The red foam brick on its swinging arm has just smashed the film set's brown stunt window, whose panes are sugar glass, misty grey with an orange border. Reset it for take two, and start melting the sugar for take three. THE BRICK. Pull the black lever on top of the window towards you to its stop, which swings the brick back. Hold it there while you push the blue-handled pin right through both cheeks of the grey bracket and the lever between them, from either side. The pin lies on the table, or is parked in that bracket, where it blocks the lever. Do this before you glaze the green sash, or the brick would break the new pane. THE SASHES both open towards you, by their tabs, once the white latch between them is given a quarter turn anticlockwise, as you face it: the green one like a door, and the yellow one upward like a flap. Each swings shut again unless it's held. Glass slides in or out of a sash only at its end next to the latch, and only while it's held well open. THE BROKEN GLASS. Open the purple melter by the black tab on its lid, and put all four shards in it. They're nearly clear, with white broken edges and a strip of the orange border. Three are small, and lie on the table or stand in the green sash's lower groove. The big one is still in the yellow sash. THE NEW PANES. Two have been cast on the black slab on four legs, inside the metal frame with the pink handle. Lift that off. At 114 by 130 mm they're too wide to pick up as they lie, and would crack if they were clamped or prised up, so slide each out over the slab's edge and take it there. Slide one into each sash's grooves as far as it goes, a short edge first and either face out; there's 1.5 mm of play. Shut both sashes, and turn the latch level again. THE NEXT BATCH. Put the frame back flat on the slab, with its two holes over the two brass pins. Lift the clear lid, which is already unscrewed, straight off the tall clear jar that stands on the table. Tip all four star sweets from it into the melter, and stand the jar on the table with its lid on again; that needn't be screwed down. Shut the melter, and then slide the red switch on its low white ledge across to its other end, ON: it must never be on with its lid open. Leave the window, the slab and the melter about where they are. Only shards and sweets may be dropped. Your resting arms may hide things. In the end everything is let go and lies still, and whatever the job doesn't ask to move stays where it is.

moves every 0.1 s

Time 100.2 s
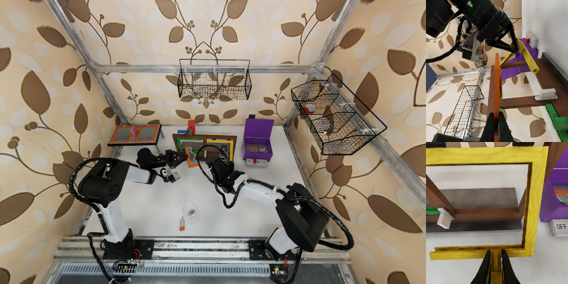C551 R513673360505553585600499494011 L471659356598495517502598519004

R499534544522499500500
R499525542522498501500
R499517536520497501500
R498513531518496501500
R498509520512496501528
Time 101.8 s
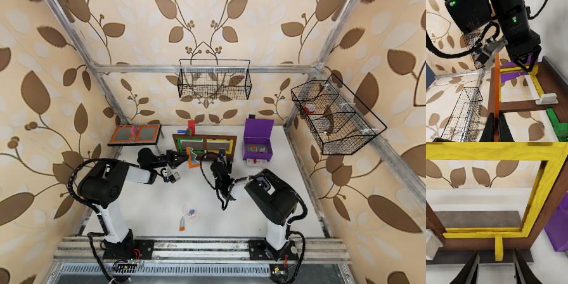C551 R512677369505526596600497496042 L473658355599496515502599515004

R511502471498496513519 L523493495495503501500
R518505471497495519510 L526493496493503501500
R517504474497492524500 L527491497493502501500
R514506478496489527500 L527489497493502501500
R512506479496488529500 L527489497493502501500
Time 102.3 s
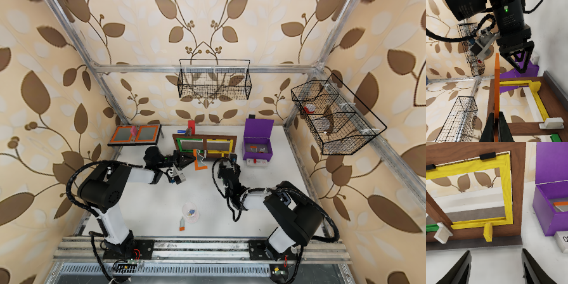C551 R520673359496527596599517499056 L482657351600498510501600507004

R507503481496487530500 L527489497493502500500
R502501480496486531500 L527489497492502501500
R499499480495485531500 L519491499494501500500
R497500479495485530500 L512492502496500500500
R495500479494484529500 L506493504
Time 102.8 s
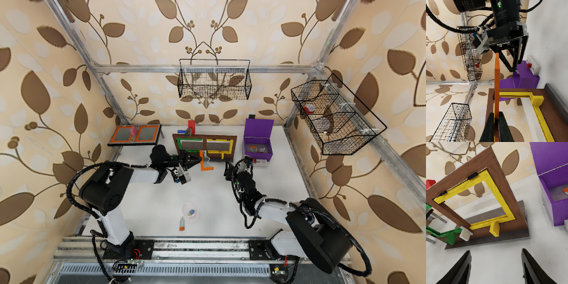C551 R524668353478523595587549508056 L488656349600499506501600500004

R493502478492483529500 L504493504
R492501478491483528500 L504493504
R490502476490482528500 L504493503
R488505475489481526500 L504493503
R487508475487481526500 L504493503
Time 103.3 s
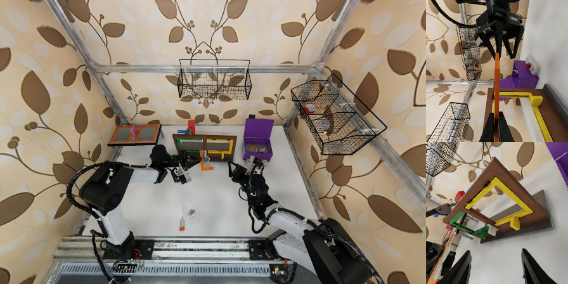C551 R524661348459516590565574516056 L488656349600500506501600499004

R485507475487480525500 L504493503
R483505474486480525500 L504493503
R481504474486479524500 L504493503
R480504474485479524500 L504493502
R479505475484478523500 L504495501
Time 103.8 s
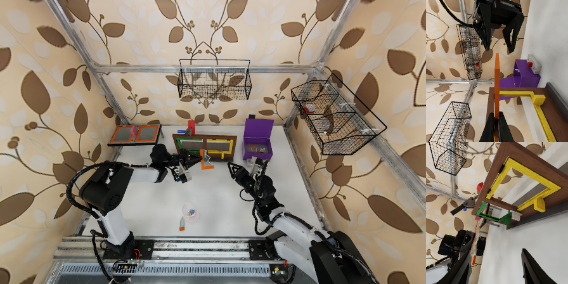C551 R520656342441510580538591517056 L489655350600499507501600499004

R477504475484478523500 L502497500
R475501476485478521500 L501498500
R475500479487480519500 L501498500
R478501483488482516500 L501498500
R480500486490484513500 L501498500
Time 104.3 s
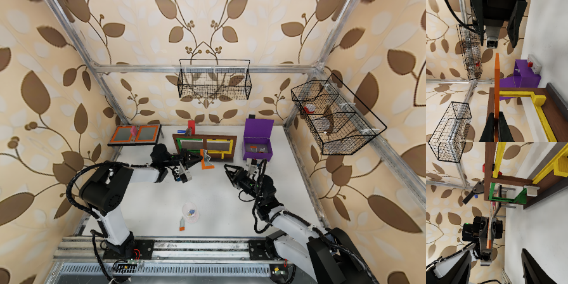C551 R514655337427507568515599507056 L489655350600499507501600499004

R482498488493486512500 L501498500
R483496489495487510500 L501498499
R484497490496488509500 L501498499
R485497491496489508500
R486497491496489508500
